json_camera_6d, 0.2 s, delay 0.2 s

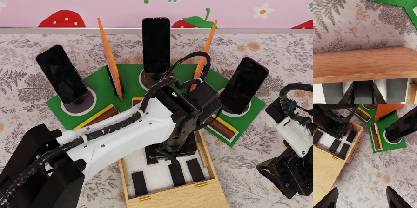R 219 95 581, -36 7 93, 77 -54 34, 76. L 30 108 762, -2 37 93, 99 -12 7, 26. Camera 759, 0 -53 -85
{"right": {"position": [0.219, 0.095, 0.581], "rotation": [-0.529, -0.838, -0.137, 0.770, -0.541, 0.338], "gripper": 0.076}, "left": {"position": [0.030, 0.108, 0.762], "rotation": [-0.138, -0.920, 0.367, 0.990, -0.120, 0.072], "gripper": 0.026}}

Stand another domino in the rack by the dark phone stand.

{"right": {"position": [0.223, 0.082, 0.589], "rotation": [-0.392, -0.920, -0.008, 0.850, -0.365, 0.381], "gripper": 0.076}, "left": {"position": [0.031, 0.088, 0.730], "rotation": [-0.140, -0.920, 0.367, 0.990, -0.125, 0.063], "gripper": 0.019}}
